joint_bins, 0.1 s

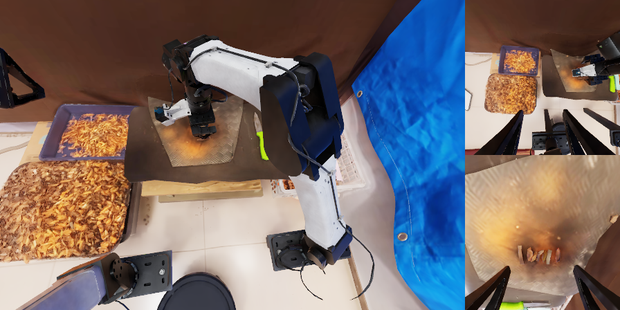R joints 33 133 110 -64 0 -64, 388 26 54, 6 4 -100, 99 13 6, 94. L joints 13 77 98 -83 8 12, 279 272 326, 49 -2 -87, -2 -100 1, 62. Camera 60 8 549, 39 -12 -91, -14 -99 7

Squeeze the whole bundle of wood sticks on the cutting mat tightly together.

128 129 127 128 128 128 254 128 128 128 128 128 128 168
